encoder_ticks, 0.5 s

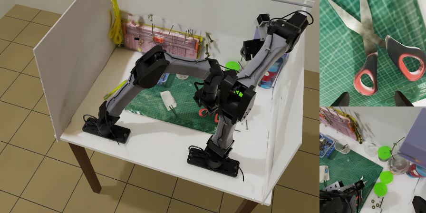R joints -23 87 107 -83 -34 -45, 329 -266 324, 54 39 -75, 52 -85 -6, 92. L joints -60 128 105 -66 0 -29, 221 -146 42, 1 -1 -100, -52 -85 1, 60. Camera -547 -192 1083, 56 19 -81, 32 -95 0
1785,3042,3260,1098,1665,1534,92,1369,3500,3242,1302,2053,1721,60

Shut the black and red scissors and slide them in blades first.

1785,3042,3261,1097,1665,1534,92,1353,3562,3358,1233,2055,1478,61
